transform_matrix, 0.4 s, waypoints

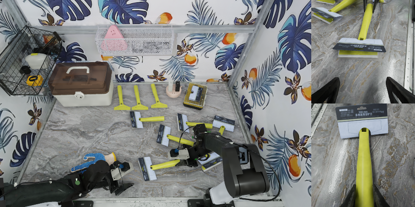R 191 -169 31, -10 66 -75, 99 16 2, 27. L 126 55 42, 30 -74 -60, -93 -38 1, 79. Camera -128 -61 883, 62 -1 -78, -1 -100 0
right matrix: -0.132 0.986 -0.097 0.191 0.734 0.163 0.660 -0.169 0.667 0.016 -0.745 0.031; gripper: 0.027
left matrix: 0.229 -0.927 0.297 0.126 -0.554 -0.375 -0.743 0.055 0.801 0.006 -0.599 0.042; gripper: 0.079

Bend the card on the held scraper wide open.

right gripper: 0.000
left matrix: 0.172 -0.958 0.230 0.151 -0.558 -0.287 -0.779 0.014 0.812 0.006 -0.584 0.024; gripper: 0.078
